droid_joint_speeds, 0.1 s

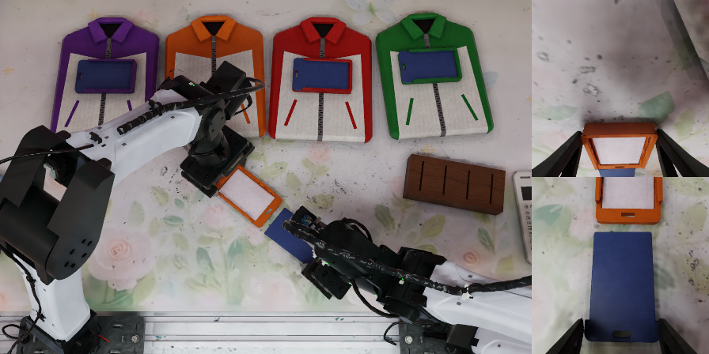R joints 61 72 21 -7 5 8, 141 -78 20, 33 42 -84, 78 -62 -1, 66. L joints -34 115 75 -51 12 -84, 274 79 19, -13 -16 -98, 77 -64 0, 66. Camera 1 -2 872, 30 1 -95, 0 -100 -1

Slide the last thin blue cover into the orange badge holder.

[0.02, 0.02, 0.03, -0.03, 0.03, 0.02, 0.39, 0.00, 0.00, 0.00, 0.00, 0.00, 0.00, 0.39]
